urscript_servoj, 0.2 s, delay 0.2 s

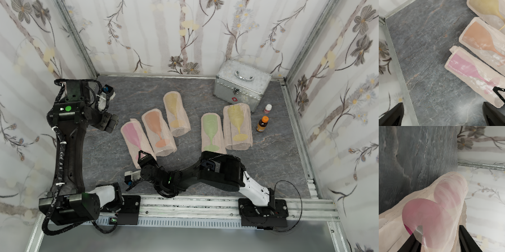R joints 81 130 70 38 42 -77, 198 211 63, 78 55 -31, 21 24 95, 42. L joints 9 65 77 -69 8 33, 263 330 271, 53 -4 -85, -38 -91 -19, 94. Camera -190 9 951, 53 0 -85, 2 -100 1
servoj([1.4093, 2.2657, 1.2164, 0.6560, 0.7417, -1.3465]) # right
rq_move(141) # right
servoj([0.1656, 1.1379, 1.3464, -1.2115, 0.1420, 0.5678]) # left
rq_move(0) # left

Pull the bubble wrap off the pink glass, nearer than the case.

servoj([1.3847, 2.1520, 1.3238, 0.3745, 0.6998, -1.2755]) # right
rq_move(255) # right
